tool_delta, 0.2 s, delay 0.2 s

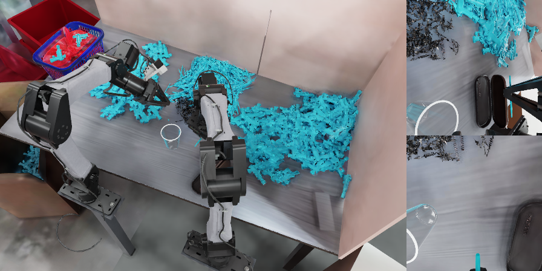R 1 865 587, -10 98 16, 82 17 -55, 3. L -126 810 682, 79 61 -9, 50 -73 -47, 20. Camera 1001, 0 83 56, 100 0 0

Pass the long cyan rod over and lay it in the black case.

R447530517453494510497 L496487497506503496501
